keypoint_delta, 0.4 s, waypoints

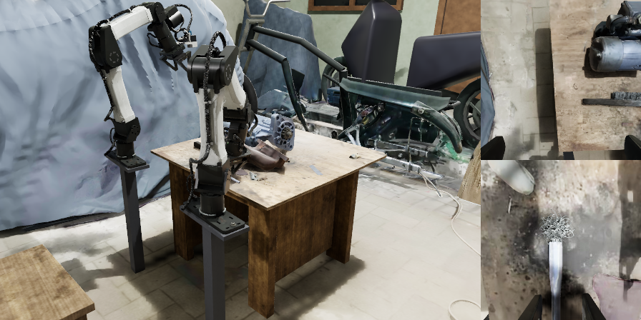R -40 493 1224, -19 93 30, 82 -2 58, 32. L -229 205 1593, 38 88 29, 64 -2 -77, 94. Camera 509, 0 35 94, 100 0 0

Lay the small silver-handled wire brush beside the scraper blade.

R499506498503500497494502491 L500500500
